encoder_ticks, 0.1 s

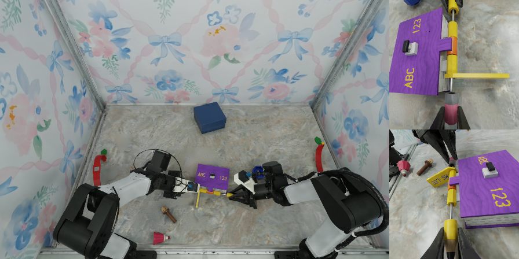R joints 20 97 25 21 -59 -31, 222 -72 34, 2 91 -41, 96 -13 -25, 16. L joints -23 84 37 -14 34 77, 248 100 46, 15 -67 -73, -92 17 -34, 15. Camera -119 70 881, 62 0 -78, 0 -100 0
2270,3152,2333,2288,1381,1694,16,1791,3006,2470,1887,2431,2921,15

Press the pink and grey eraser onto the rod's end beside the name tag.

2270,3152,2333,2288,1381,1694,9,1790,3014,2469,1894,2423,2920,9
